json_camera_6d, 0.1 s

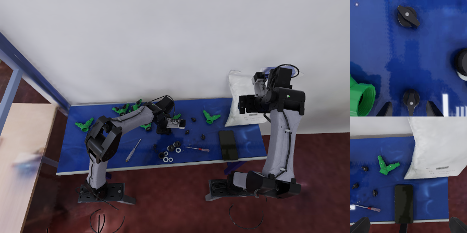R 307 -45 751, -1 1 100, 100 -1 1, 92. L -33 74 1001, 31 44 84, -5 89 -44, 40. Camera 951, 0 -46 -89
{"right": {"position": [0.307, -0.045, 0.751], "rotation": [-0.012, -1.000, 0.005, 1.000, -0.012, 0.012], "gripper": 0.092}, "left": {"position": [-0.033, 0.074, 1.001], "rotation": [0.948, -0.096, -0.303, -0.051, 0.895, -0.443], "gripper": 0.040}}

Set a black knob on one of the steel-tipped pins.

{"right": {"position": [0.307, -0.045, 0.751], "rotation": [-0.012, -1.000, 0.005, 1.000, -0.012, 0.012], "gripper": 0.092}, "left": {"position": [-0.034, 0.082, 1.012], "rotation": [0.949, -0.090, -0.303, -0.068, 0.878, -0.473], "gripper": 0.035}}
